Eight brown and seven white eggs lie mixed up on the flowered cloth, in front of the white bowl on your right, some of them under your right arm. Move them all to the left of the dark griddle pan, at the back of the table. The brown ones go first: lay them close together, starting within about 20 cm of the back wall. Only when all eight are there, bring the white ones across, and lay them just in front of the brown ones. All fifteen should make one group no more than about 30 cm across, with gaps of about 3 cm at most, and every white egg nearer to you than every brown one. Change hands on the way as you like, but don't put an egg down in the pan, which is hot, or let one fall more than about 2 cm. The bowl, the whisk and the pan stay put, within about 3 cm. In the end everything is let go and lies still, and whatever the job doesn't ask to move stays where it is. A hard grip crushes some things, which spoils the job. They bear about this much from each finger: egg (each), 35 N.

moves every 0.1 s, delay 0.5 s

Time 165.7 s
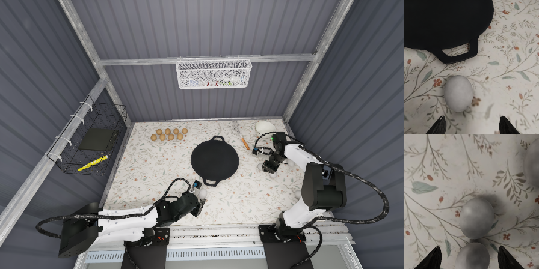C550 R584706364495597522555484582057 L500697323550566557581487443054

R499498502 L500498501
hold
hold
hold
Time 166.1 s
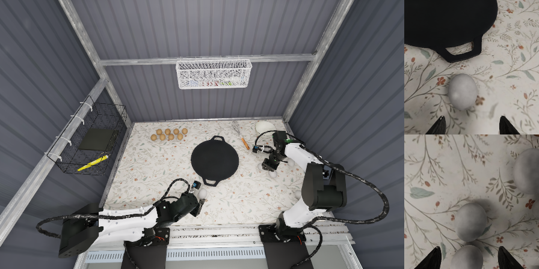C550 R584704367492596526554482582057 L499698323548566558582489445054

hold
hold
hold
R499504499498507501500 L502506504499499502500
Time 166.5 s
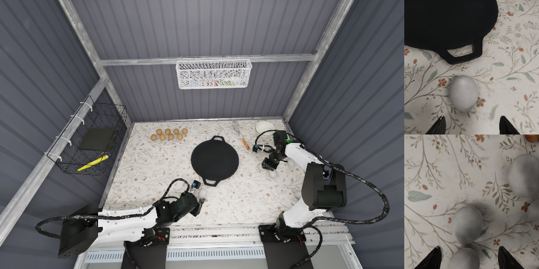C550 R583704368491596527554481582057 L499697323548565559583489445054

R498511500496513502500 L503511508498499504500
R498516500494519503500 L506518513496497508500
R499522500492523503500 L509519517495497510500
R498527499491524502500 L515515519495497509500
R498529498490525502500 L518512520496497508500
R498530498490520501500 L516510516496498506500
R499531498490516500500 L513510514496498506500
